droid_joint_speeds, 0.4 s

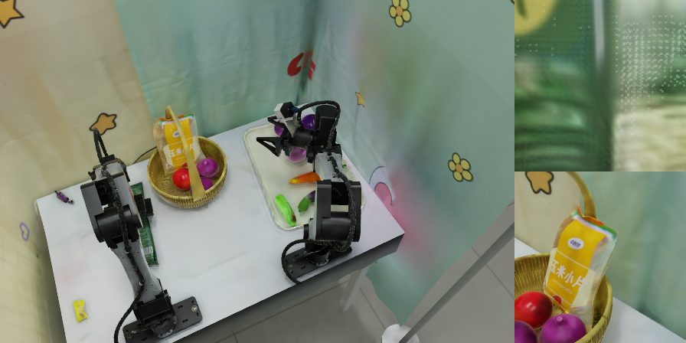R joints -27 64 33 11 -68 -19, 315 -216 244, 74 66 -13, 67 -74 0, 79. L joints -2 111 70 -53 0 5, 324 219 21, -6 0 -100, -11 -99 1, 93. Camera -417 143 1164, 54 -24 -81, -42 -91 -1

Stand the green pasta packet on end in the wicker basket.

[0.00, 0.00, 0.00, 0.00, 0.00, 0.00, 0.15, 0.00, 0.01, 0.01, -0.01, 0.00, -0.01, 0.00]
